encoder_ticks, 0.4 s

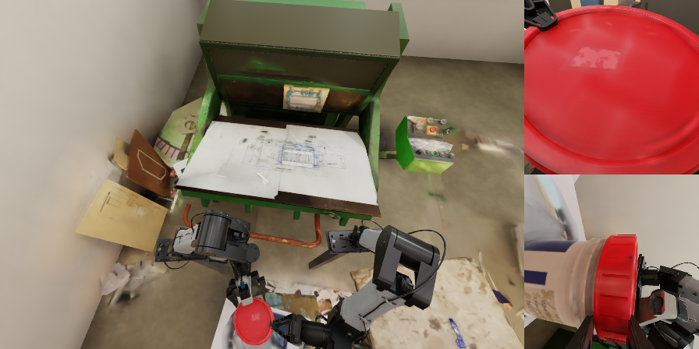R joints 149 108 43 17 59 -35, -240 6 226, 15 91 -37, 27 33 91, 28. L joints -100 125 12 76 58 33, -185 77 159, -91 -27 -31, -28 96 -1, 85. Camera -149 30 1021, 46 -1 -89, -4 -100 -1
3738,3275,2540,2247,2724,1651,28,913,3466,2183,2911,2711,2429,85

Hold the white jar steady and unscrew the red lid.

3728,3260,2509,2260,2716,1607,23,914,3464,2185,2900,2712,2436,79
